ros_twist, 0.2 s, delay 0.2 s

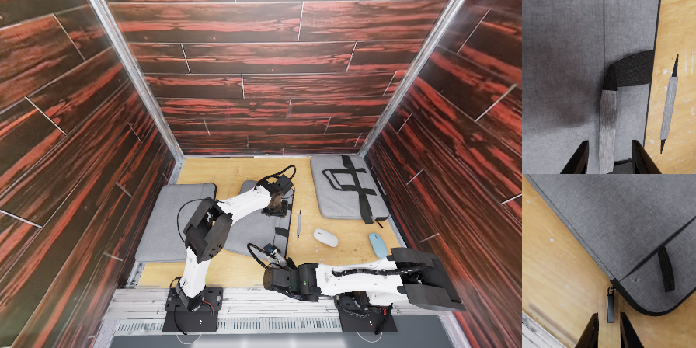R 91 7 44, 40 31 -86, 61 -80 -1, 22. L 313 -18 67, 13 -24 -96, -23 -95 21, 36. Camera -46 59 801, 63 0 -78, -1 -100 -1

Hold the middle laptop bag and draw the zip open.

right_twist: {linear: {x: 0.003, y: 0.001, z: -0.031}, angular: {x: 0.00, y: 0.00, z: 0.00}}
right_gripper: {position: 0.022}
left_twist: {linear: {x: -0.003, y: 0.001, z: -0.027}, angular: {x: 0.01, y: 0.01, z: 0.00}}
left_gripper: {position: 0.036}
